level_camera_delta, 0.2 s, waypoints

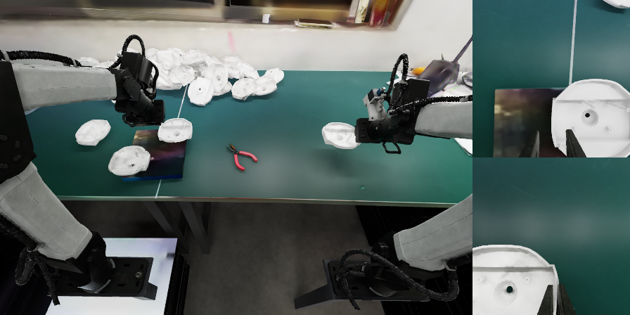R 385 476 471, 1 77 63, 100 0 -2, 5. L -258 462 510, -5 87 49, 100 2 7, 25. Camera 563, 0 79 62, 100 0 0

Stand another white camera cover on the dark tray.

R463496484498510501495 L480472490496487495501
